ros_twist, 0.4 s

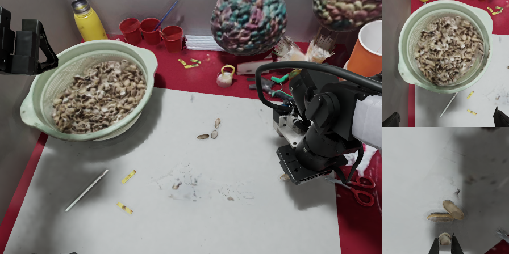R 232 -172 41, -3 -1 -100, 38 -92 0, 11. L 280 271 296, 46 0 -89, -2 -100 -1, 92. Camera 51 5 551, 48 7 -88, 8 -100 -4

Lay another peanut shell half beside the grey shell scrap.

right_twist: {linear: {x: -0.001, y: 0.000, z: 0.000}, angular: {x: 0.00, y: 0.00, z: 0.00}}
right_gripper: {position: 0.006}
left_twist: {linear: {x: 0.000, y: 0.000, z: 0.000}, angular: {x: 0.00, y: 0.00, z: 0.00}}
left_gripper: {position: 0.092}
